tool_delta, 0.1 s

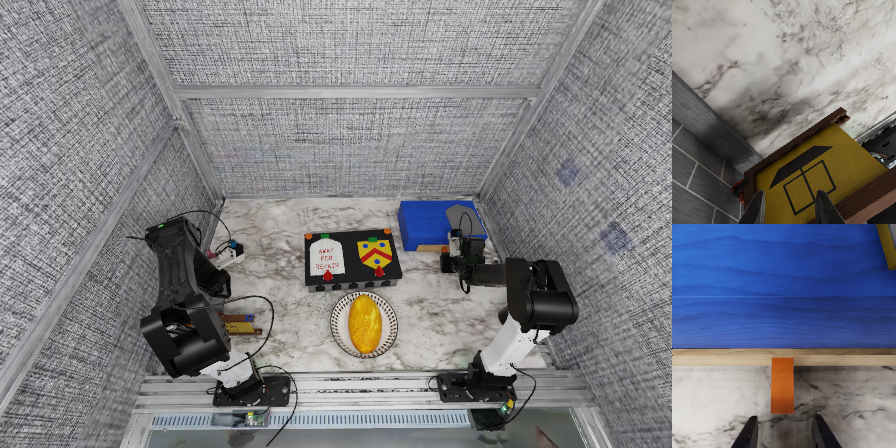R 405 863 544, -1 72 69, 100 1 1, 34. L -308 706 337, 20 98 -8, 83 -21 -52, 31. Camera 889, 0 77 63, 100 0 0

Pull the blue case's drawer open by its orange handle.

R516500509500505499501 L500500500500500500499
